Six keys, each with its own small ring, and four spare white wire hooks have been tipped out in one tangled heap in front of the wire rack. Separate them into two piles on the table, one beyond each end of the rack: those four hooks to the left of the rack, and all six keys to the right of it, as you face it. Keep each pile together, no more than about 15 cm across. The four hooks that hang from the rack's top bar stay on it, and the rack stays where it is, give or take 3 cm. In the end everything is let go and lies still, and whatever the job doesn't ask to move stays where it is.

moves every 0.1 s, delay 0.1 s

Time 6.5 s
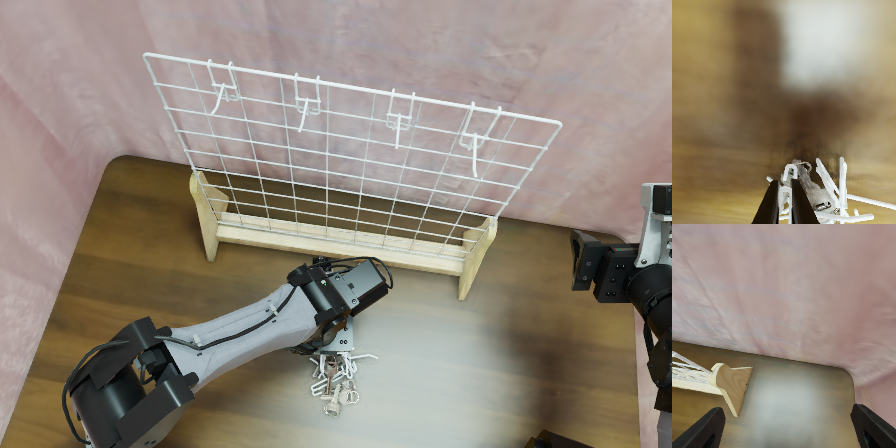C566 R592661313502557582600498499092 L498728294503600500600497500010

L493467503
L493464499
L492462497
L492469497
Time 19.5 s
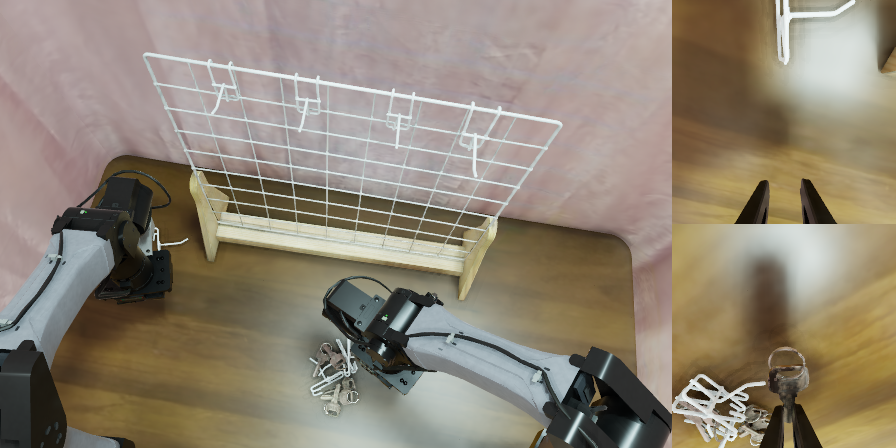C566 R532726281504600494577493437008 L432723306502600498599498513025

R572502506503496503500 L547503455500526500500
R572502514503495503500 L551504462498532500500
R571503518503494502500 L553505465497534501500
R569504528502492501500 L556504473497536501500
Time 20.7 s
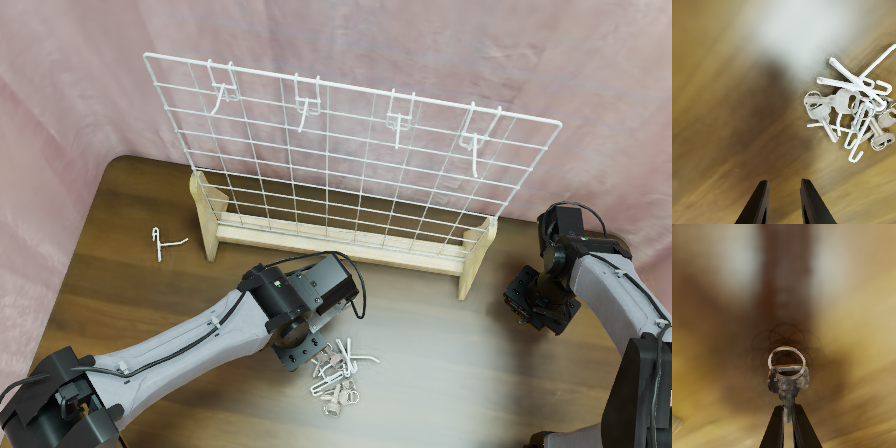C566 R585733305501600494577496436008 L496719292505600501547498412025

R502508511504497500500 L552507488496541506500
R501506507503498500514 L543509488496536507500
R501506504502499500512 L535510488496532508500
R501502503502499500507 L520512488496525508500
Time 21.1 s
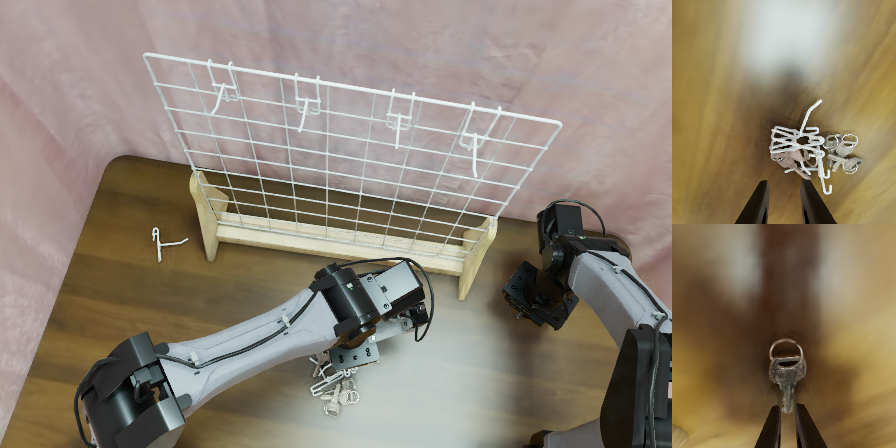C566 R586733307501600497578497437020 L513718292505600501518500402025

R501497502 L511512488496519508500
R501489501 L499513489496512508500
R501481501 L496514490496507508500
R501482501 L493515491496504508500
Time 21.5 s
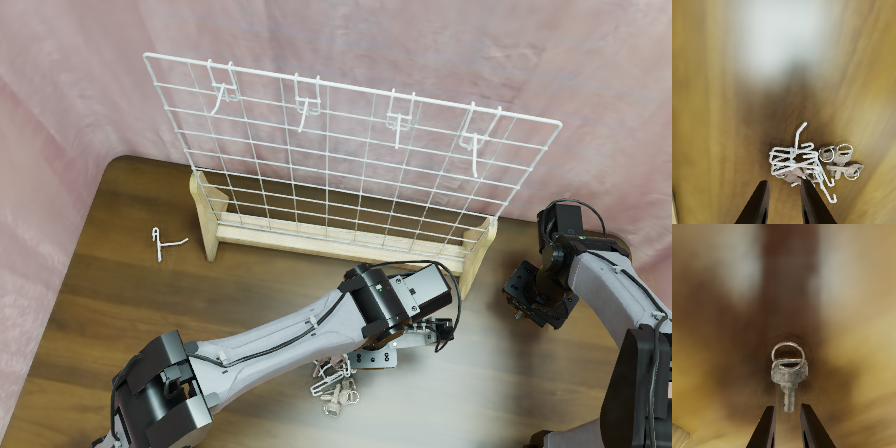C566 R586733307501600496578497438020 L518717291504600500504500400025

R501484502 L494515491496503507500
R501488500 L495514491497502507500
R501491500 L495514491497502506500
R501491501 L495512493497501506500
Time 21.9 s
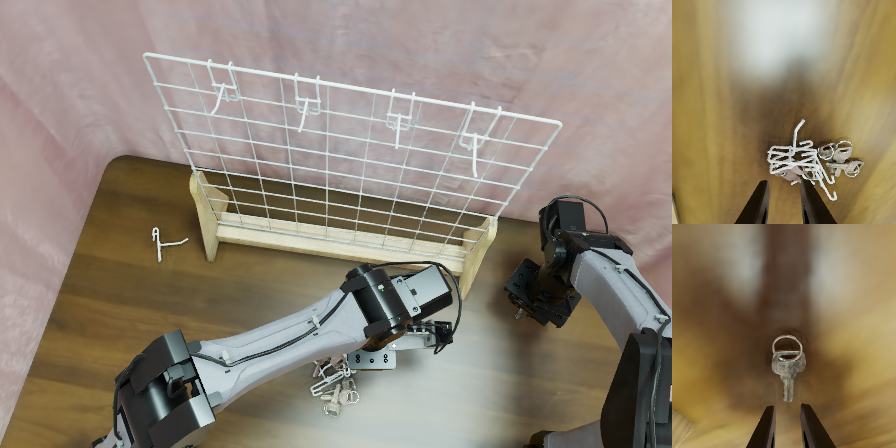C566 R586731307501600496578497438020 L517719290501600499502499400025

R501491502 L496507495498501504500
R501492503 L497503498
R501494502
R500498501
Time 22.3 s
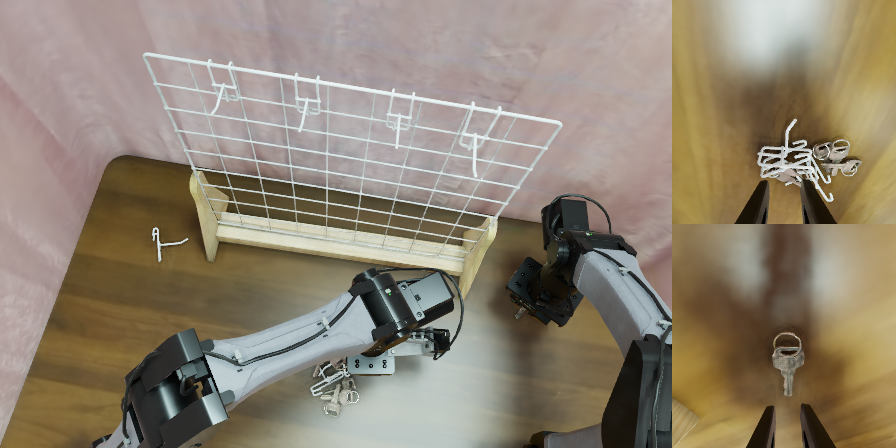C566 R586729307501600498578498438020 L516721289497600497501497400025

hold
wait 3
L502515499
L504530499500501499500
L504534498
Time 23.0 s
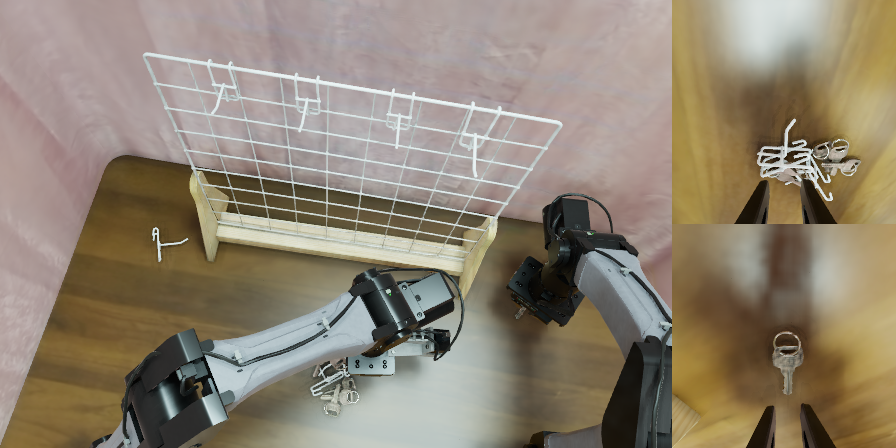C566 R586729307501600498578498438020 L516722289497600497501497400025

L504537500
L506532502
L506525503502500497500
L505521503501500497500
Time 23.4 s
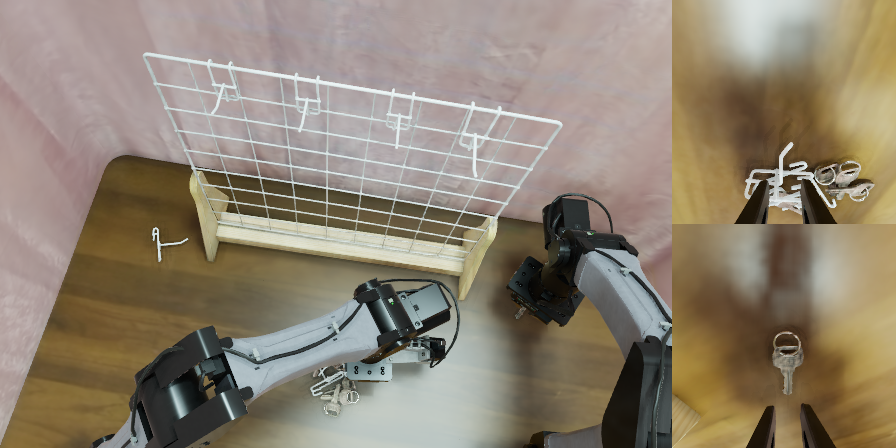C566 R586729307501600498578498438020 L516731288496600496500496400025

L504515503501500498495
L503512502501500498495
L502509502501500498494
L501509501501500499494
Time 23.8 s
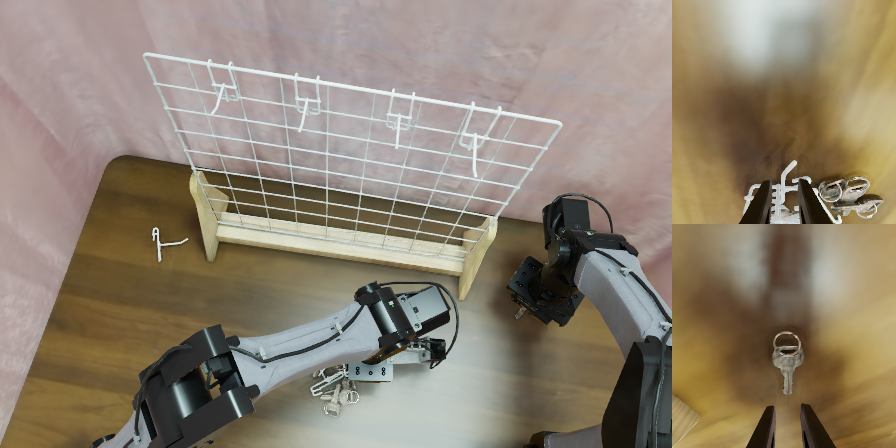C566 R586729307501600498578498438020 L517733288497600497500497400019

L501508501501500499494
L500508501500500499494
L500507500500500499495
L501504500500500499495
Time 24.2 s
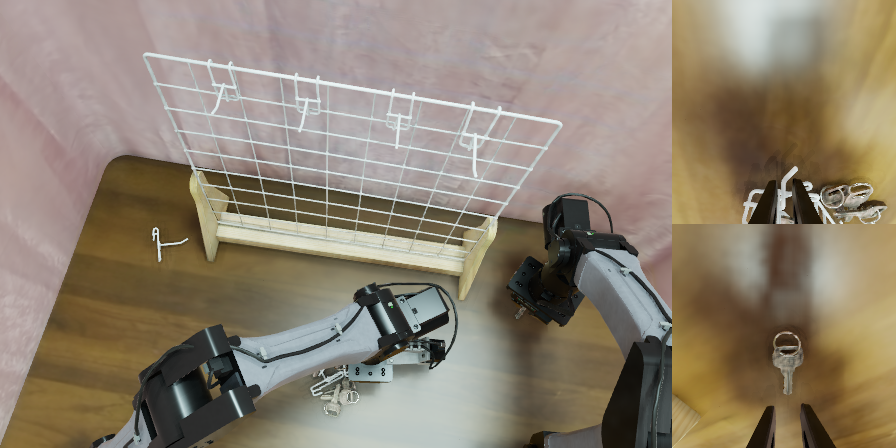C566 R586729307501600498578498438020 L517735288497600497500497400011

L501502501500500499495
L501501501500500500495
L508497501
L515494502
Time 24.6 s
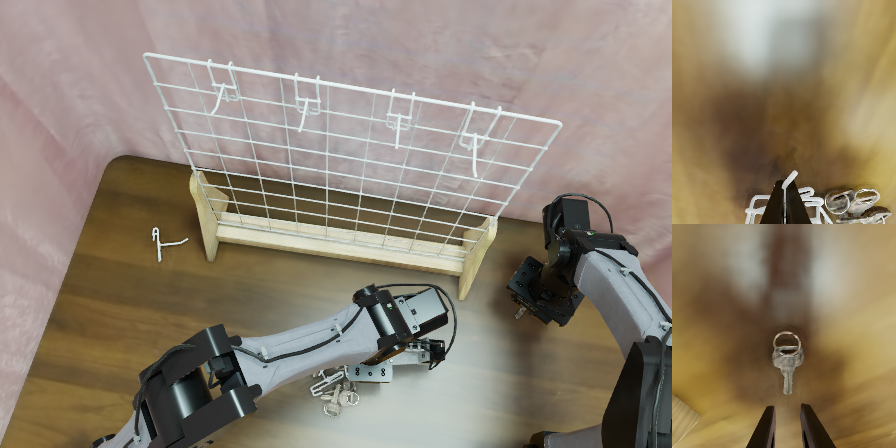C566 R586729307501600498578498438020 L518735289498600498499498400003

L521486502
L521478500
L510468497499499502507
L501463495499498503500
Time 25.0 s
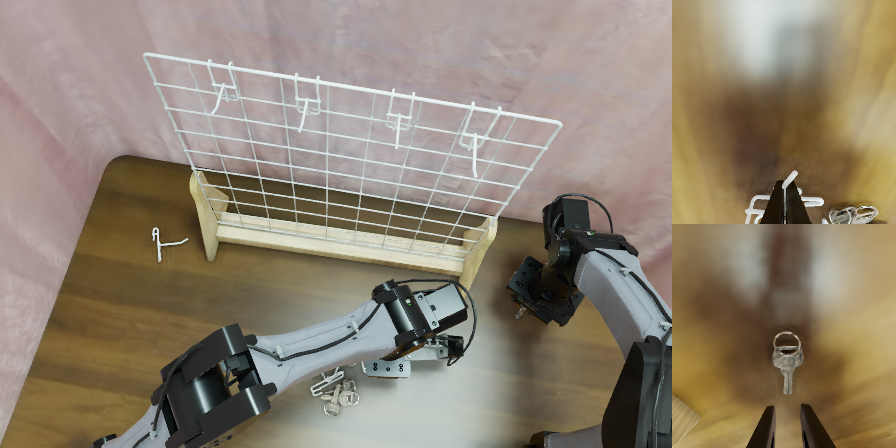C566 R586729307501600498578498438020 L527731291501600499497499400003

L492472494498498504500
L490481494498498504500
L491487495498498503500
L493488496499498502500
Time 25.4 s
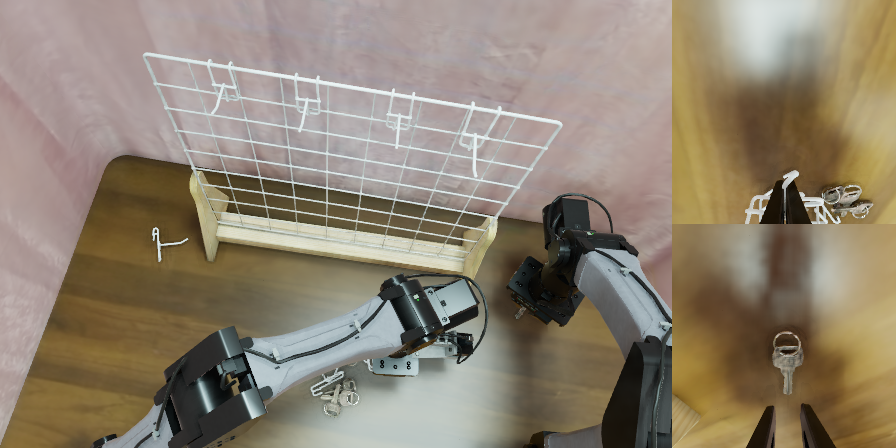C566 R586729307501600498578498438020 L526727290499600498497498400003

L495488497
L496488497
L497488498
L499489499
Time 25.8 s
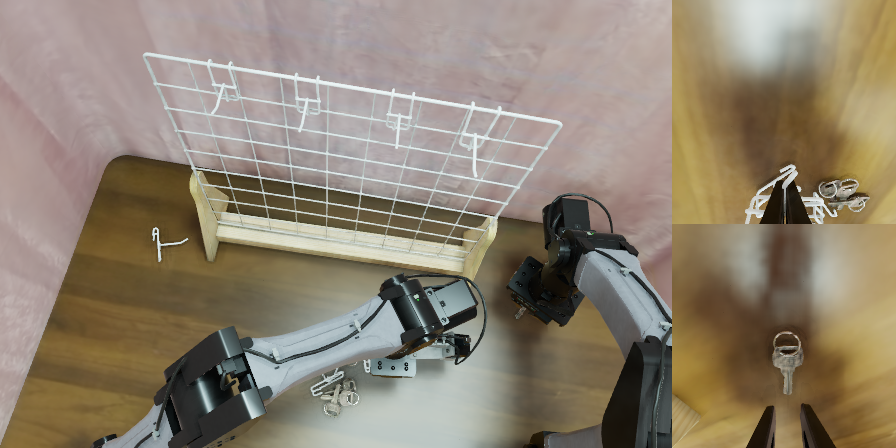C566 R586729307501600498578498438020 L524727289497600497498497400003

L501490500
L501492500
L502492500
L502494500
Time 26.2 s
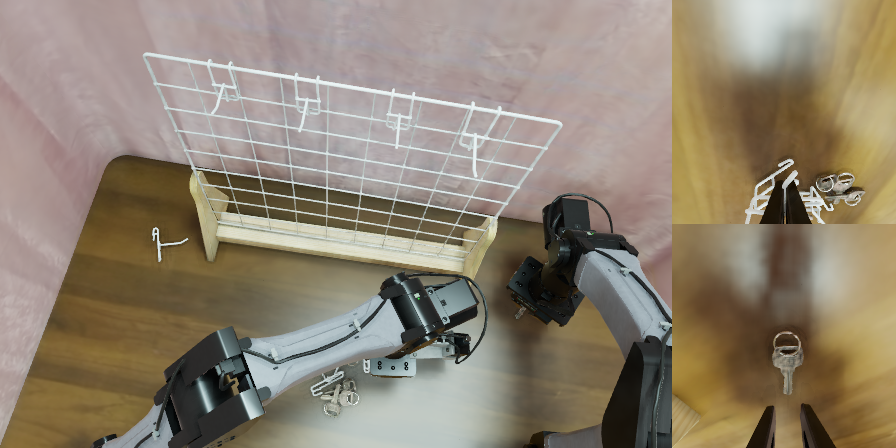C566 R586729307501600498578498438020 L524726289496600497499497400003

L502494500
L501496501
hold
hold
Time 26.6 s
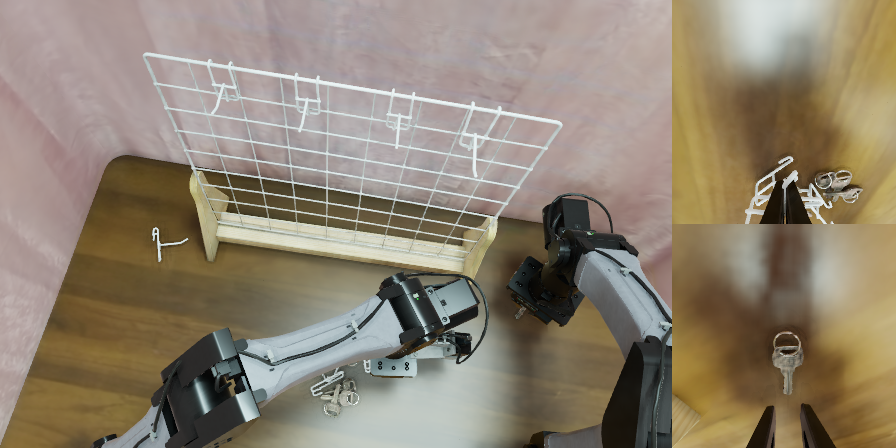C566 R586729307501600498578498438020 L524724289497600498499498400003

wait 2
R495500495 L484501504
R491499490 L468501507
R485499483 L447501510
R480499476 L436502519
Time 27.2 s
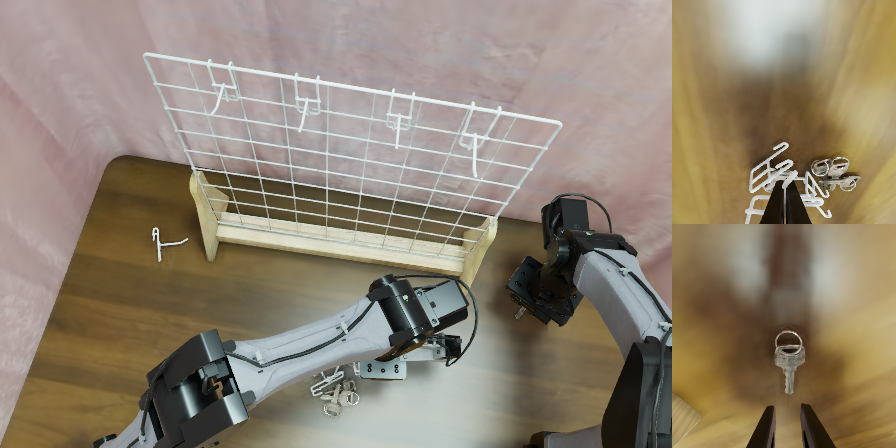C566 R584728307501600498579498438020 L515723288495600496500496400003

R476499470 L432504523501501497500
R474500468 L432506523501503497500
R471500466498503500506 L434507521502503497500
R470500464497504500506 L433508520501503497500
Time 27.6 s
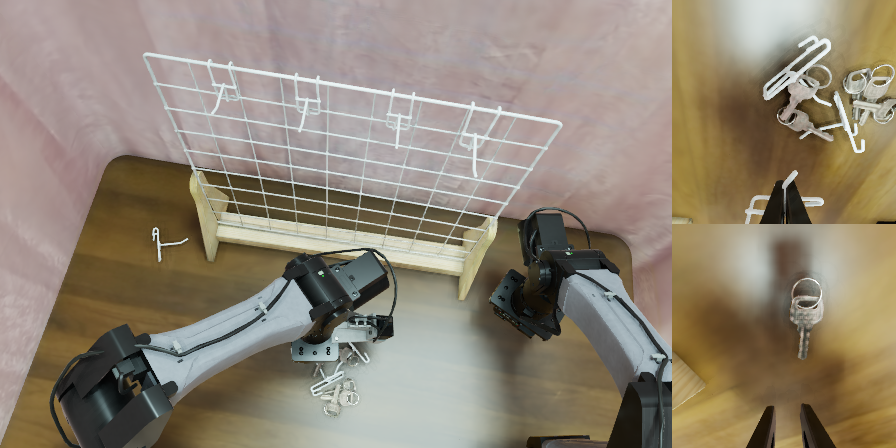C566 R575727300501600501580500440022 L490722295496600496505496400003

R470500463496504500508 L432508519501495498500
R471501462495505500505 L431508519501488498500
R471501462495503499506 L430508518501482499500
R471501462495501499500 L429508517501479499500
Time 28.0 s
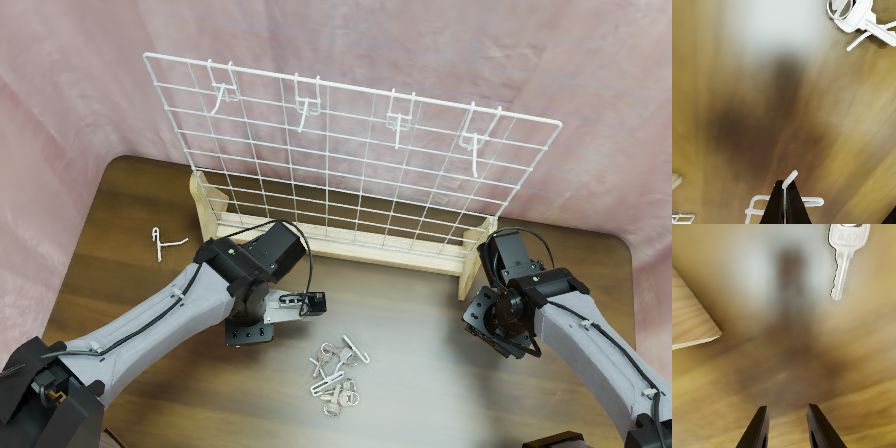C566 R564726294500600502581501442031 L465721301498600496520497402003

R472501463495499499506 L428508516501478499500
R474501465495499498500 L428509515500478500500
R474502466495499498506 L427509515500478500500
R473501468495499497500 L428510515499478500500
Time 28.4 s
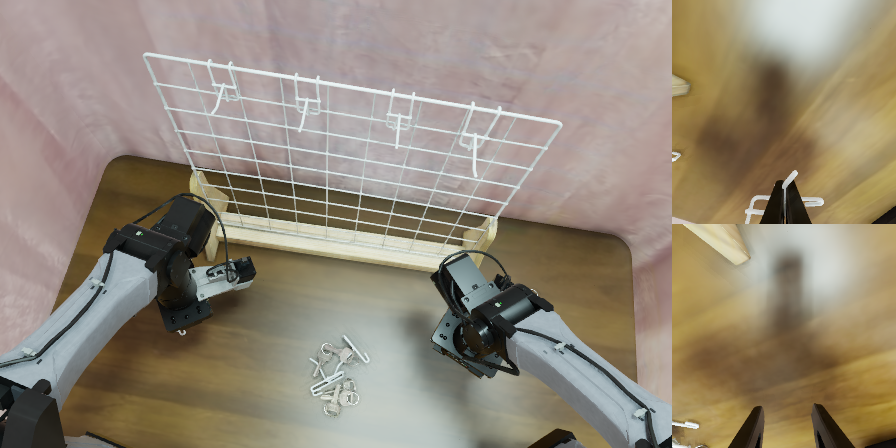C566 R551725286499600502585502448038 L440720306499600497549498413003

R473500472495499497500 L428510518499478500500
R472499476496498497500 L430510522499479500500
R471499479496498497500 L439509539499479500500
R470499479496498497500 L447510553499478499500
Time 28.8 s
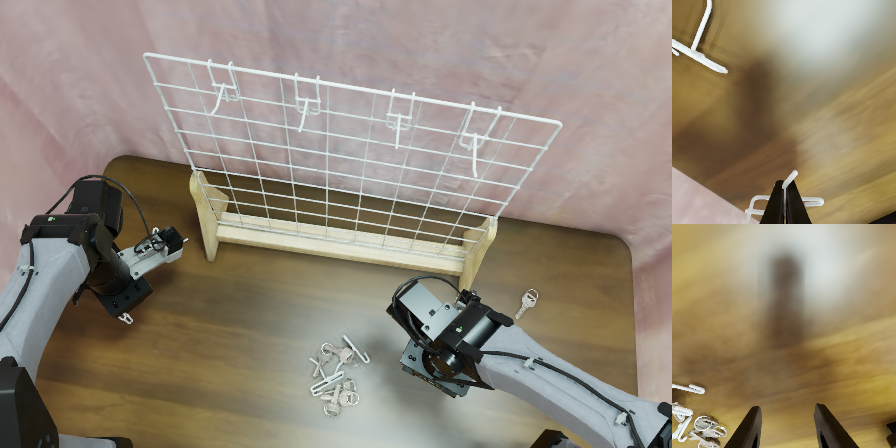C566 R539725280499600501589501455040 L416720313500600498572499431003

R470499480497498496500 L472512564498477499500
R471499481497497496500 L493514567496475499500
R472499481497497496500 L514517562495473498500
R473499481497497496500 L527520556494472498500
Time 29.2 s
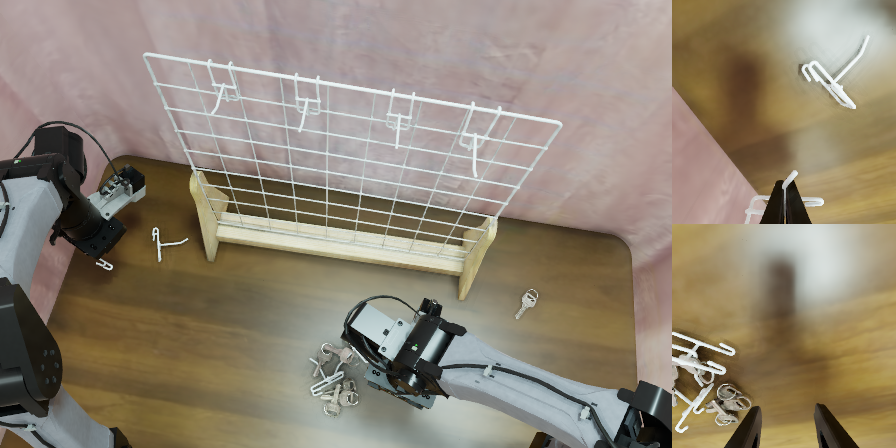C566 R526724275498600501592502461040 L409719338500600504586502449003

R474500481497497495500 L524534533492477498500
R476500481497496495500 L516546516491482498500
R479501483497497495500 L505548499491488498500
R483501484497497494500 L500544497493492499500
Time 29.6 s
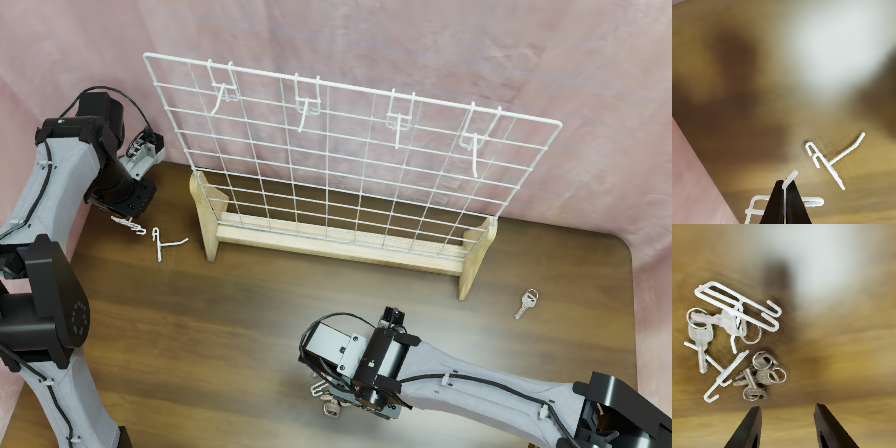C566 R513722271497600500594503467040 L417725348501600500593499464003

R487502485497497494500 L499534498496495499500
R490502486497497494500 L499531499496497499500
R495503487497498494500 L499529499496498499515
R497503489498498494500 L499528499496498499515
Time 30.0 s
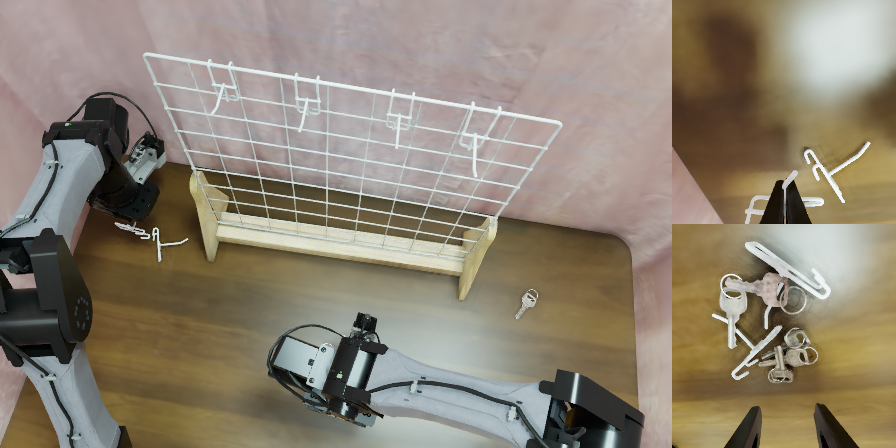C566 R506722269497600500596503471040 L417726347501600500594499467007

R500504490498499494500 L499521499496499499510
R503504491498499494500 L499515498496499499500
R507504493498500494500 L499501498496499499500
R509504494498500494500 L499486499
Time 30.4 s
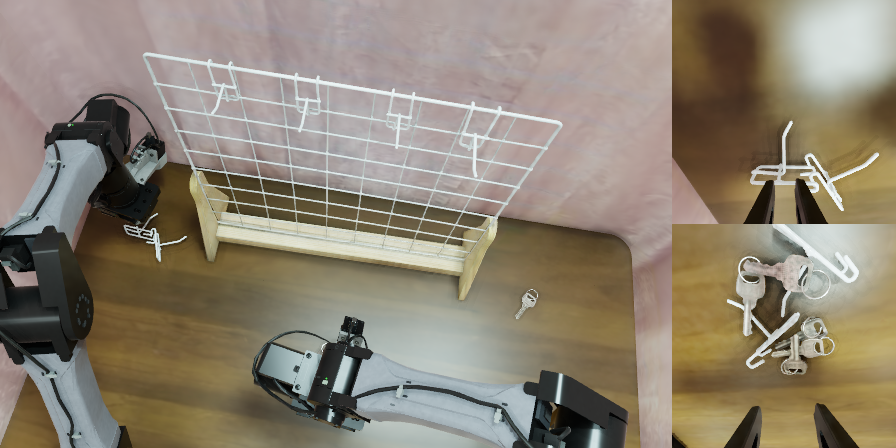C566 R503722268497600500596503473040 L417728347501600499594499467017

R510504494498501494500 L499487499
R510504494498501494500 L499495496496499499500
R510505494498500494500 L499504491495499499500
R510505494498500494500 L499506492495499499500
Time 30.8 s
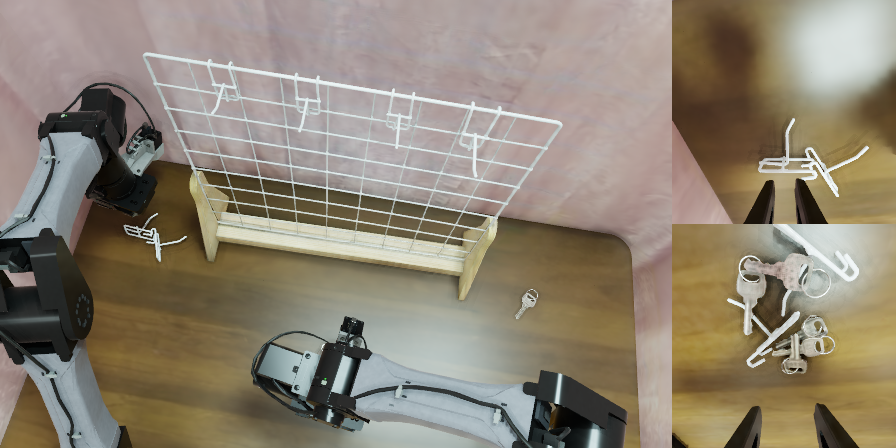C566 R503722267498600500596502473040 L417723349501600500594499467017

R509504495498500495500 L499506494496499499500
R506502497499500496500 L499506494496499499500
R504501498 L499506496497499500500
R502501499 L499506497
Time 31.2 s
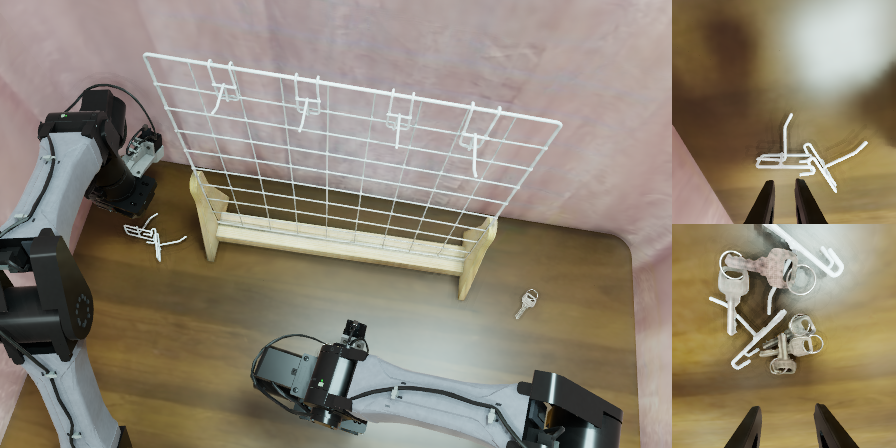C566 R505723266502600498596497473040 L417723348501600498595498468017

L500506498
L500505499
L500504499
L500502499
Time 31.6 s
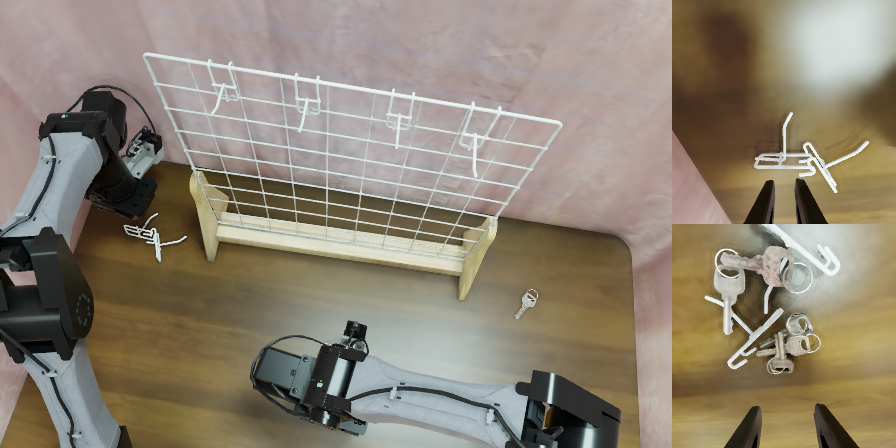C566 R505723266503600498596497473040 L417724347501600497595498468017

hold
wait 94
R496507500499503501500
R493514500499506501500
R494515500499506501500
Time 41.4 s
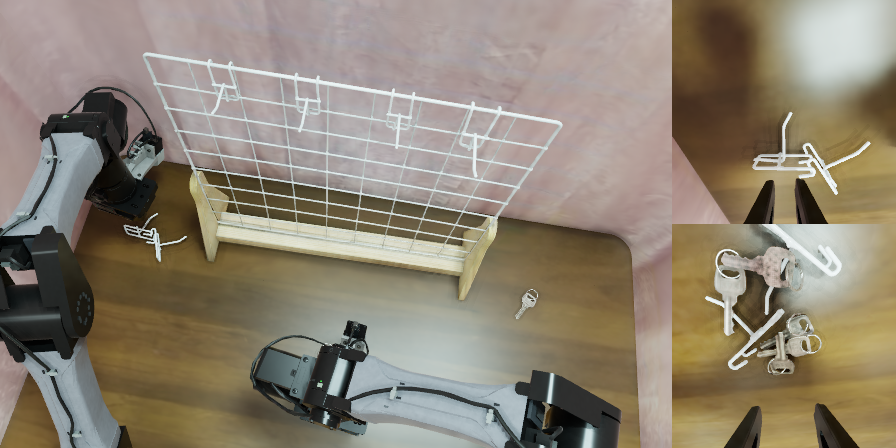C566 R505724266502600499596497472040 L417725347501600497595498468017

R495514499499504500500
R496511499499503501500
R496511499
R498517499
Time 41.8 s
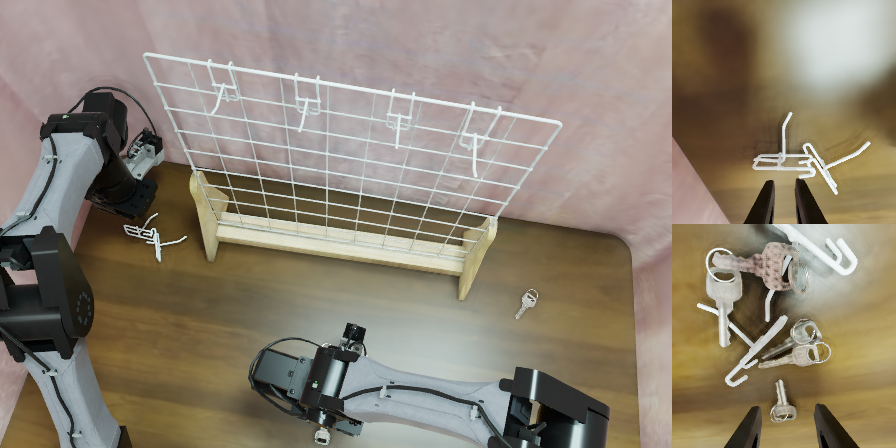C566 R504728266502600498595497469040 L417725347501600497595498468017

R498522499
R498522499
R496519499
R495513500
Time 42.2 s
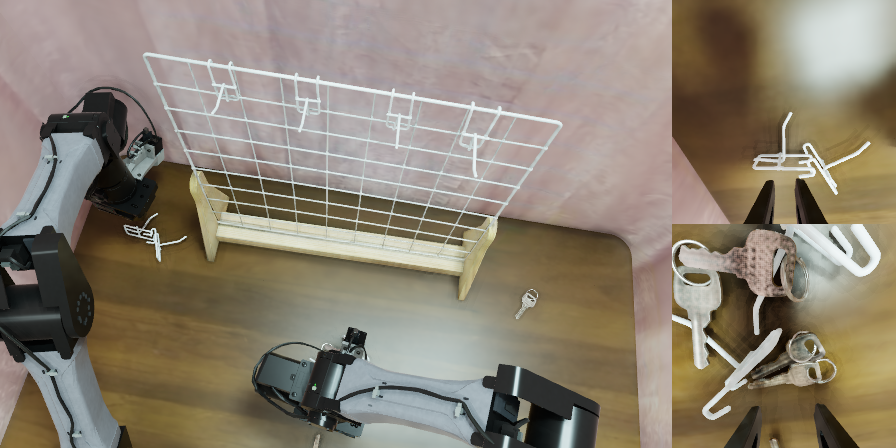C566 R505734266504600498595496469040 L417725347501600497595498468017

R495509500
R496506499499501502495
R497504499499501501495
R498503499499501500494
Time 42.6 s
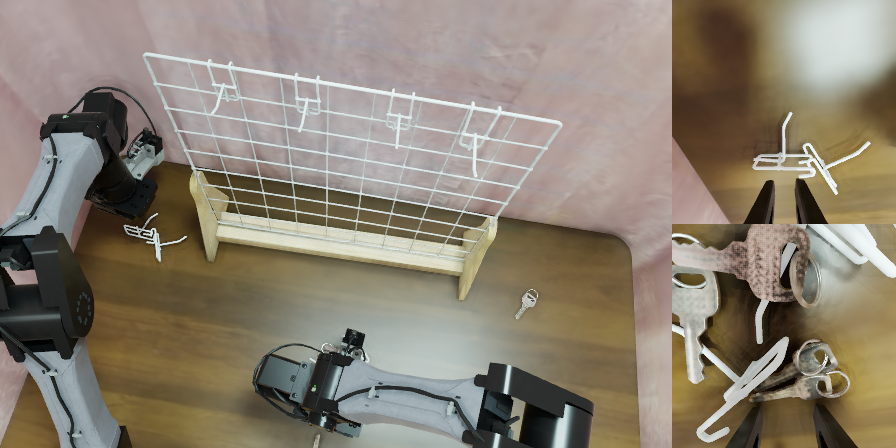C566 R504736266503600498595497469036 L417725347501600497595498468017

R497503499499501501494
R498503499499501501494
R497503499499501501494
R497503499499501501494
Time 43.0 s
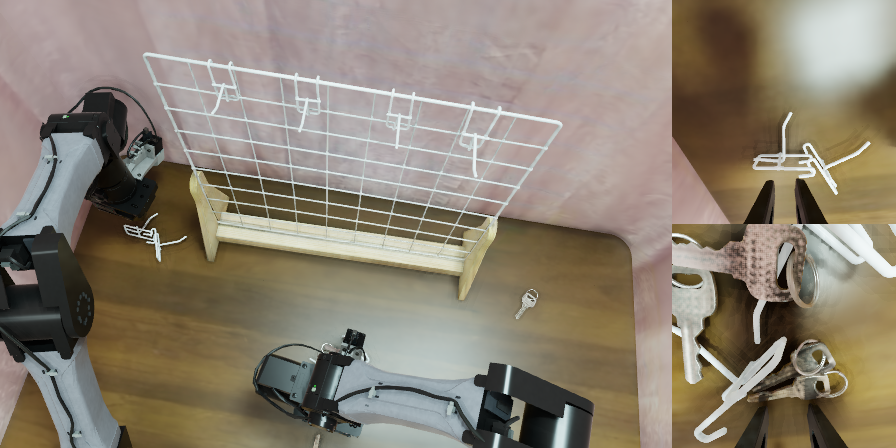C566 R504736266503600498595497469028 L417725347501600497595498468017

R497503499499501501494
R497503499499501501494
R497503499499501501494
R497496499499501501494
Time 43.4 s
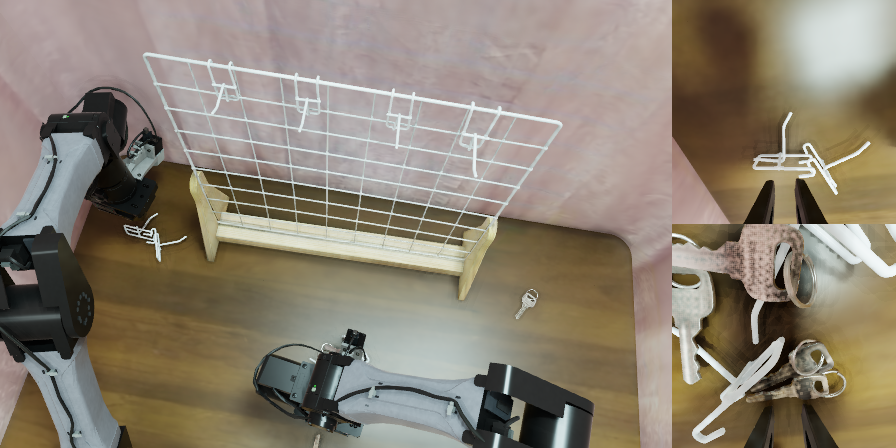C566 R505736266503600498595496469020 L417725347501600497595498468017

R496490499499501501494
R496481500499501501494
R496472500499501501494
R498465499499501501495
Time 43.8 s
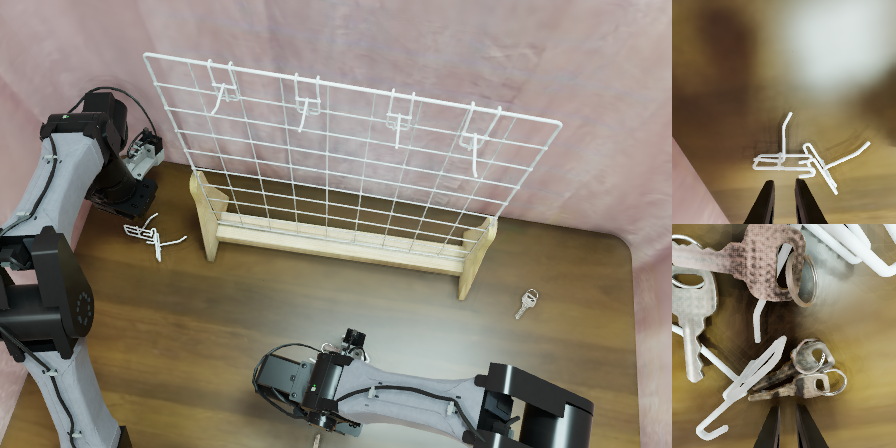C566 R503734266502600498595497469012 L417725347501600497595498468017

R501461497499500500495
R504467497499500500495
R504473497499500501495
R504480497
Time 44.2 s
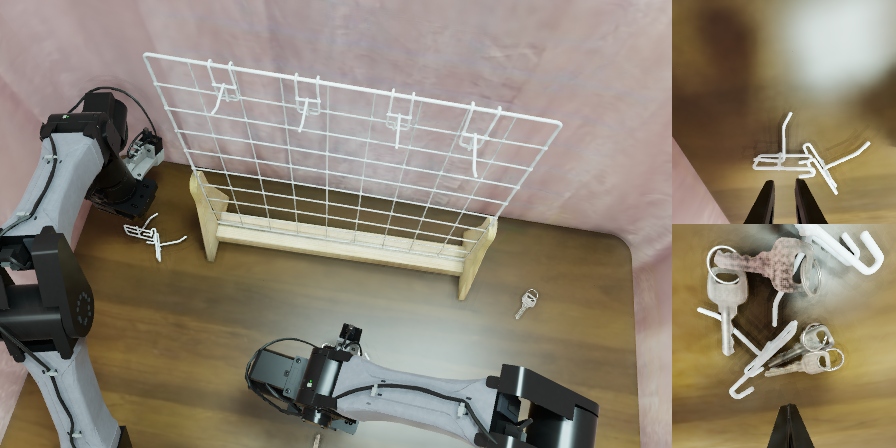C566 R503729267502600498595497468000 L417725347501600497595498468017

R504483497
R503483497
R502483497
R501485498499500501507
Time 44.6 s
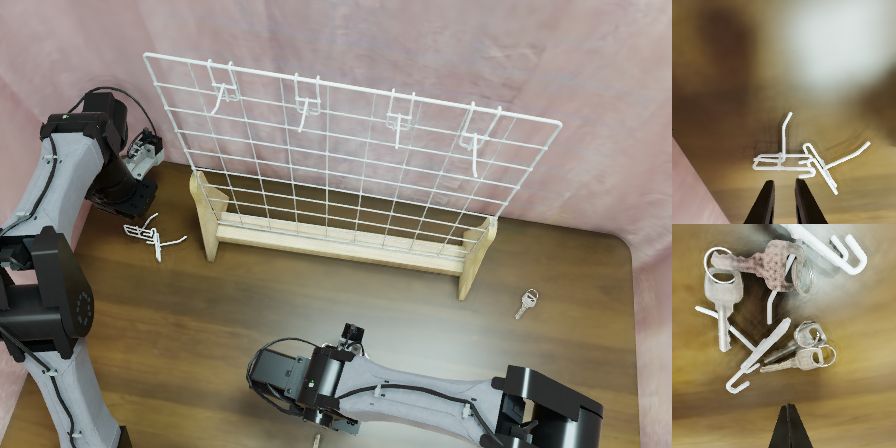C566 R504727266503600498595497469000 L417725347501600497595498468017

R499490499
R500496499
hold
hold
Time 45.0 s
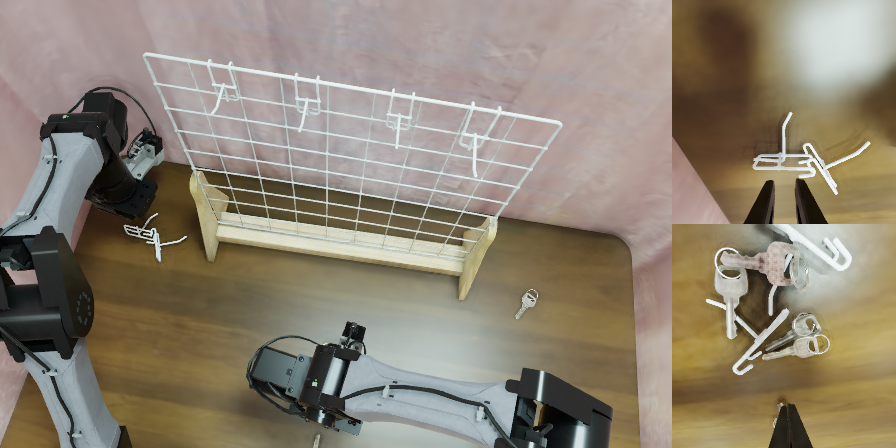C566 R504724266502600497595497469000 L417725347501600497595498468017

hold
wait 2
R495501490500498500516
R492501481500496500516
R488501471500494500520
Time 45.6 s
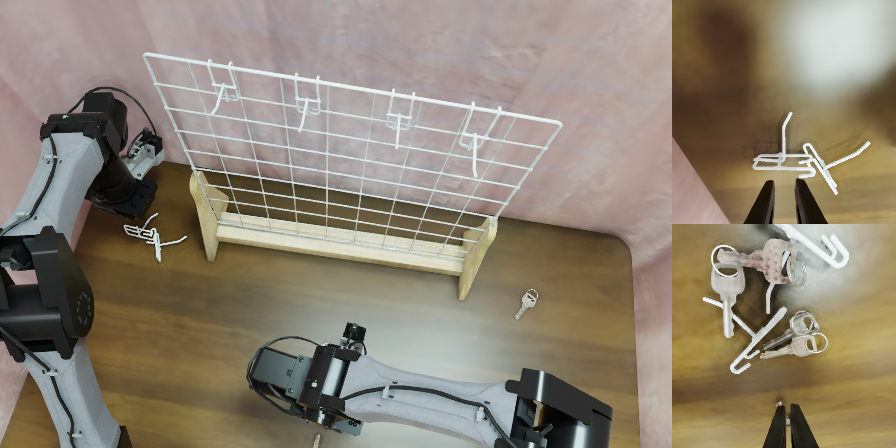C566 R503724264502600497595497470015 L417725347501600497595498468017

R487501467500494500511
R489502473500496500506
R493505479500497499500
R497506489
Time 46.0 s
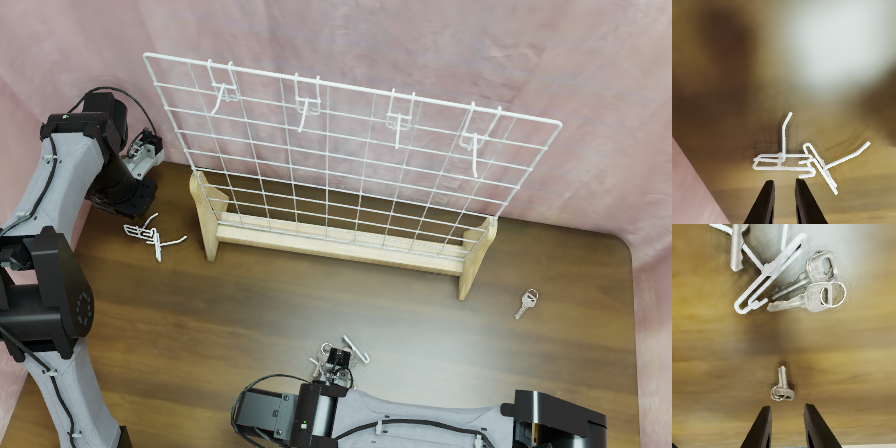C566 R499723255500600498597499477025 L417725347501600497595498468017

R498507495
R499507498
R499507499
R499507499
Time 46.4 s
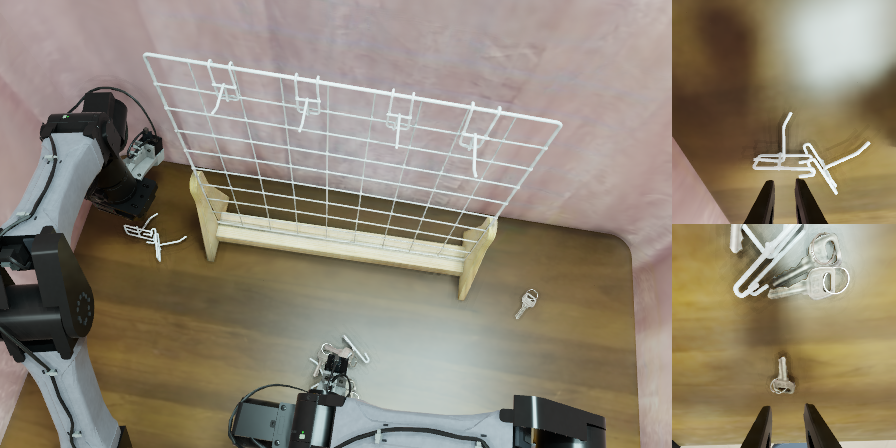C566 R499723253500600498597499477025 L417725347501600497595498468017

R499507499
R499507499
R501506499
R500503499
R500501500
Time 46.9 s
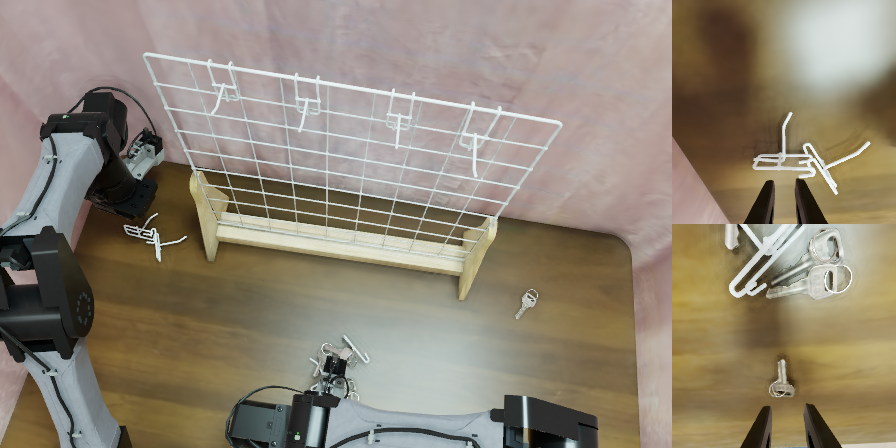C566 R499724253502600497597497477025 L417725347501600497595498468017

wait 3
R497510503500499500500
R495520505500497500500
R494521505
R495516504
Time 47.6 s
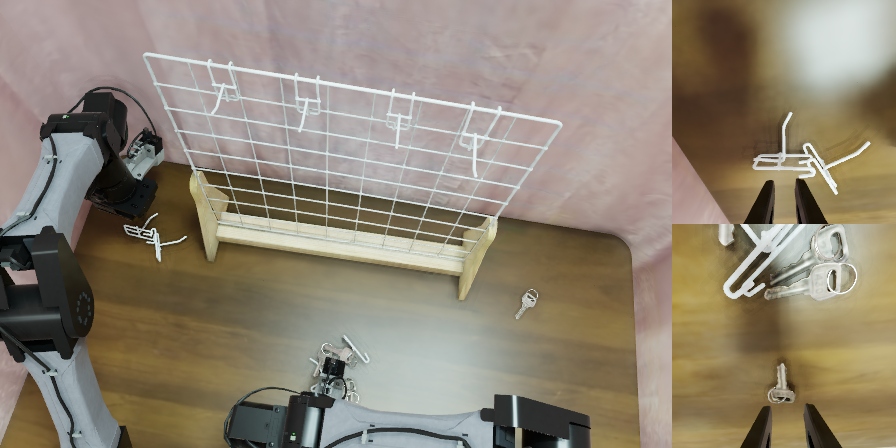C566 R498728253504600497597496478025 L417725347501600497595498468017

R498515502
R500518502
R501521502
R501521502
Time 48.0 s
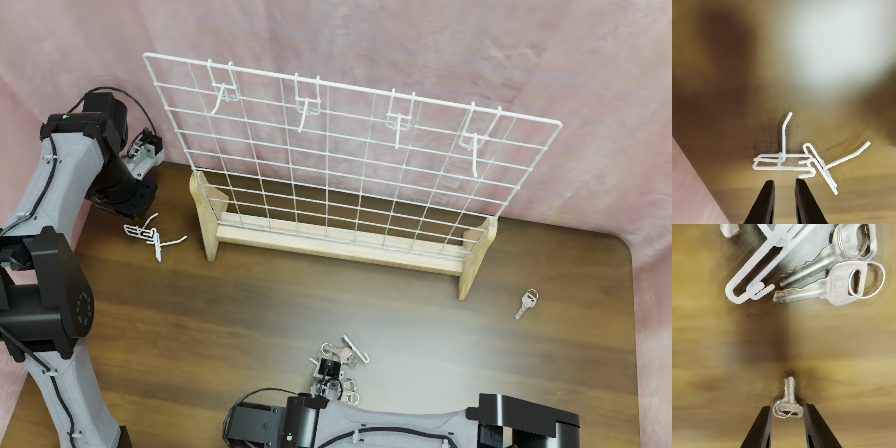C566 R497732253503600497598496479025 L417725347501600497595498468017

R501517502
R500514502
R500510502500499501495
R501508502500499501495
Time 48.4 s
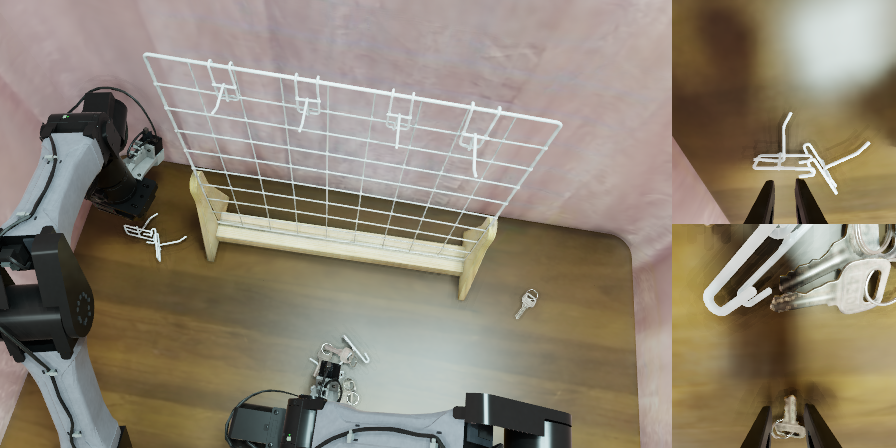C566 R497735253502600497598497479023 L417725347501600497595498468017

R502507502500499500494
R503506502500499500494
R503506502500499500494
R503506502500499500494
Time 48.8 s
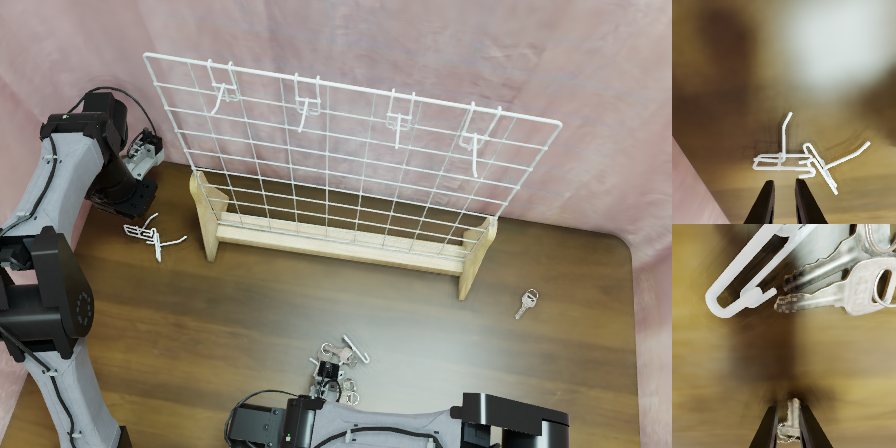C566 R497735253502600497598497479015 L417725347501600497595498468017

R503505501500498500494
R502504501500499500495
R501504502500499501495
R500504502501500501495
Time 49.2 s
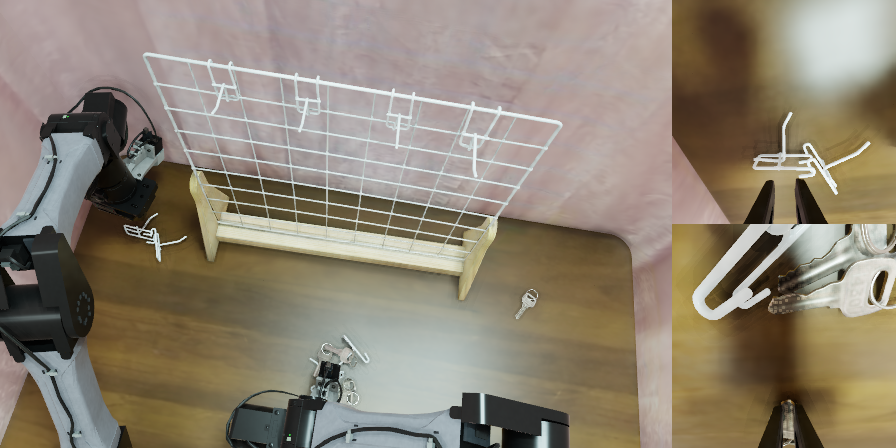C566 R498736253503600497598496480009 L417725347501600497595498468017

R500495502501500501495
R499487502501500501495
R499477502501500501507
R499467502
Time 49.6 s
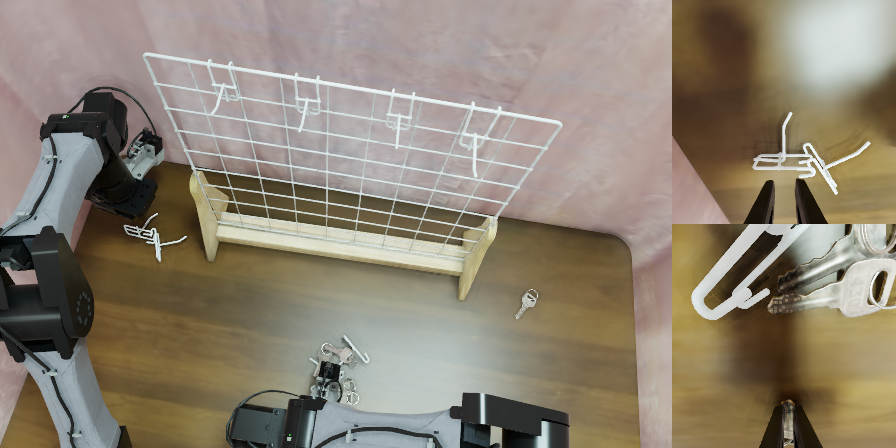C566 R498735253504600497598496480009 L417725347501600497595498468017

R499468502
R500472502
R502478502
R501481502
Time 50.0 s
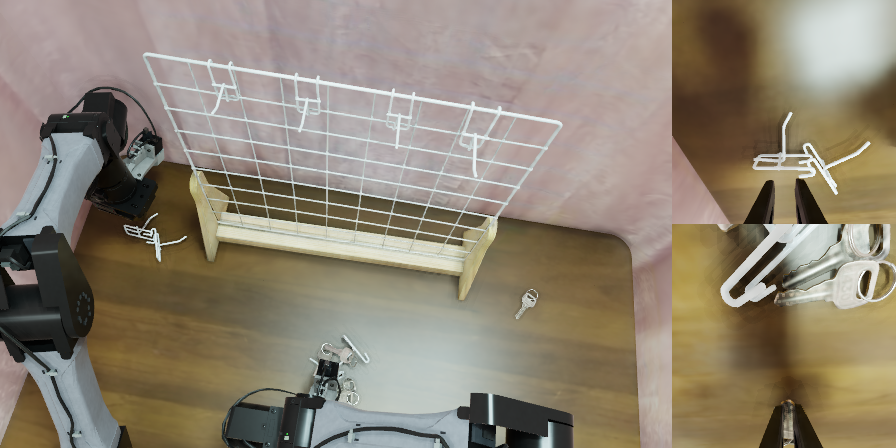C566 R498732253504600497598495480009 L417725347501600497595498468017

R500482502
R499482502
R498484502
R499489502
